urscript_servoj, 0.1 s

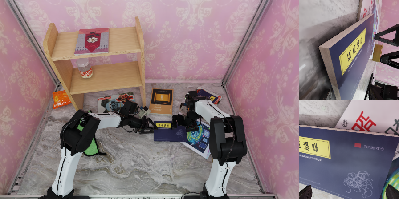R joints 6 108 76 -55 -18 6, 348 -219 48, 2 30 -95, 2 -95 -30, 89. L joints -31 130 81 -3 55 -42, 353 -79 32, -13 -88 -45, -10 -45 89, 49. Camera -121 -53 877, 63 0 -78, 0 -100 0
servoj([0.1050, 1.8863, 1.3304, -0.9533, -0.3098, 0.0976]) # right
rq_move(7) # right
servoj([-0.5486, 2.2737, 1.4198, -0.0520, 0.9599, -0.7360]) # left
rq_move(117) # left

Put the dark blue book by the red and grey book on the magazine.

servoj([0.0832, 1.9056, 1.3223, -0.9378, -0.3307, 0.0688]) # right
servoj([-0.5530, 2.2884, 1.4031, -0.0913, 0.9730, -0.7398]) # left
rq_move(116) # left
